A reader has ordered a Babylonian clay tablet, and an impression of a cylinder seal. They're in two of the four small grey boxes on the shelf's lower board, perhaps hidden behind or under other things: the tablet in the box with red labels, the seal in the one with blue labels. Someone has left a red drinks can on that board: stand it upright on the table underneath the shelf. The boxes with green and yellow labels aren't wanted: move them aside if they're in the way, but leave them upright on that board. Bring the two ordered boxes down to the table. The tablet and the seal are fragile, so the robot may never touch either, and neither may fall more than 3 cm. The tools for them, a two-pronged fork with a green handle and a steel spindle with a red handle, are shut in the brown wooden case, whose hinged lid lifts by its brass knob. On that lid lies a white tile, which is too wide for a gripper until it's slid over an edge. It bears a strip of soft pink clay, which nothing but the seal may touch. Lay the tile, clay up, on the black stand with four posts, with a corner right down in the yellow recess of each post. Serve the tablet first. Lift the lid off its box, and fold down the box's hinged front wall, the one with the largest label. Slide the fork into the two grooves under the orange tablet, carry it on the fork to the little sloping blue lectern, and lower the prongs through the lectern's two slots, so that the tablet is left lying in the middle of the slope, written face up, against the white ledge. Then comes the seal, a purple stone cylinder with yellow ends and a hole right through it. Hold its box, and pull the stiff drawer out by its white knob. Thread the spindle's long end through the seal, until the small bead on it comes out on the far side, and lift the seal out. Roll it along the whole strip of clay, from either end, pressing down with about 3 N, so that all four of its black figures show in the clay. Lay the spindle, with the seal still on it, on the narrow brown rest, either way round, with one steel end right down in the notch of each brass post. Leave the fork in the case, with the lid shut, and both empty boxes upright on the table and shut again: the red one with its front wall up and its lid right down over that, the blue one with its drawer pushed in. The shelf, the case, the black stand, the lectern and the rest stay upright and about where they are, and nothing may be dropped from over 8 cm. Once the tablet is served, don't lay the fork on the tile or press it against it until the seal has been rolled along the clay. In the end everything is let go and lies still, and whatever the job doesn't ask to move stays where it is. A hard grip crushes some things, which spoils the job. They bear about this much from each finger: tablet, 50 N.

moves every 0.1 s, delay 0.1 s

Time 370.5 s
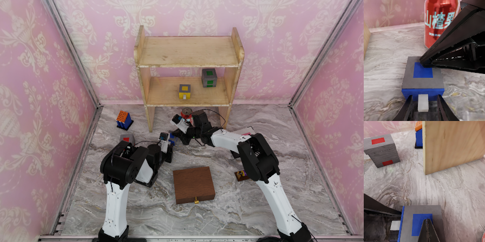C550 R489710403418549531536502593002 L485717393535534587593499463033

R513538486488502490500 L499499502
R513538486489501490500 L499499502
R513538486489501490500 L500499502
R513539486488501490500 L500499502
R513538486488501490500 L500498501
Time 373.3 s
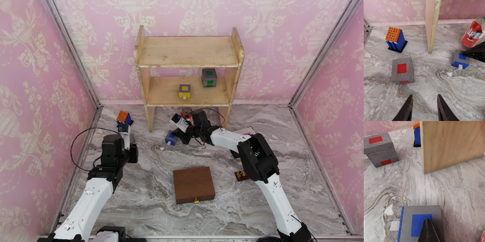C550 R490710402420553530537504593002 L446679366506559580600499494033

R529456489502506502500 L482490471487497501500
R532452494504509503500 L487494475489499501500
R534448498507511504500 L492497477490500500500
R535445497508512505500 L494496479492500500500
R535438500510513506500 L497495485495501500500
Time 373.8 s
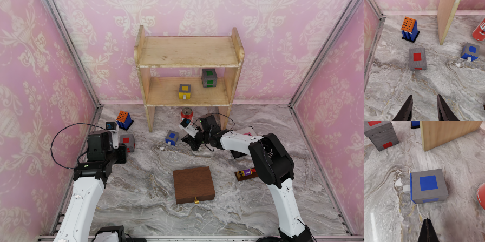C550 R503711393428561532546509588002 L438674360500568573600500500033

R535436502511514507500 L501497489497502500500
R536438500511514507500 L504500491
R537442498510515506500 L504499493
R537446498510515505500 L504497495
R538448497509514505500 L504497495
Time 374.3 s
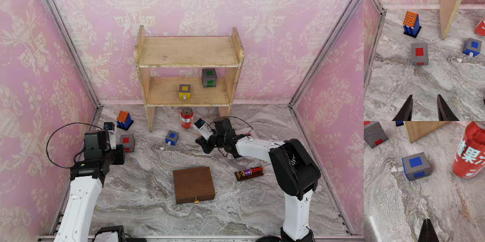C550 R519704387436564543561509578002 L437674358500571570600500500033

R525452503510510505500 L503497496
R526454501509510505500 L502497498
R530457497507511504500 L502500499
R538459491506513503500
R528458497507510503500
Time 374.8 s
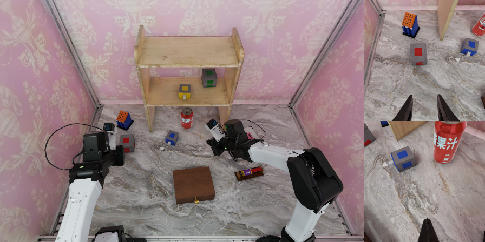C550 R534699382445565552574508567002 L438673357501570571600500499033

R528458497507510503500
R531462495506511503500
R539464489505513502500
R543462489505514502500
R543460489506514502500
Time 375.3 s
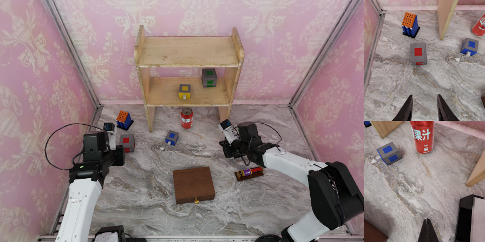C550 R547694377456567559583507555002 L438673357501570571600500499033

R542463488505514502500
R542466487505514501500
R542468486504514501500
R542469485504513501500
R543469485504513500500
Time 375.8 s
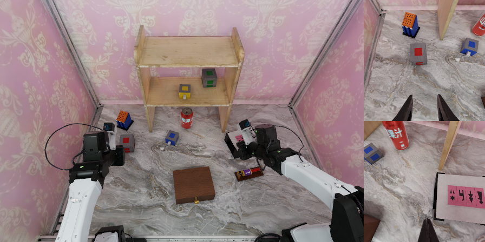C550 R562688372467569565591506540002 L438673357501570571600500499033

R543470484504513500500
R542471484503513500500
R541471483504513500500
R541469484504513500500
R540467485505513499500
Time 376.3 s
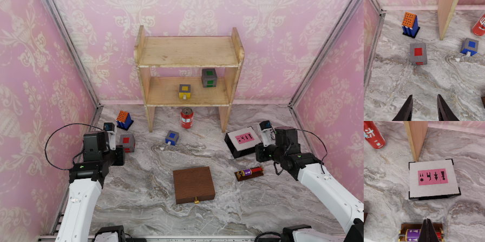C550 R581682364483571568598504520002 L438673357501570571600500499033

R527470490506509500500
R524471491506507500500
R522471492506507500500
R523470493507507499500
R520468495508505499500
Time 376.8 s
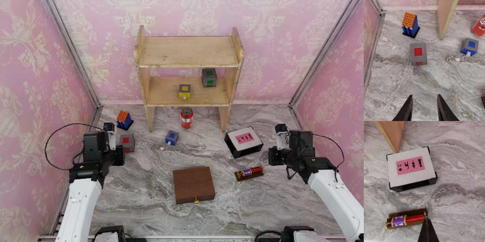C550 R593682358493576565600503507002 L438673357501570571600500499033

R516467497509504499500
R513468499510503499500
R510468500510501499500
R509468501511501498500
R509468502511501498500
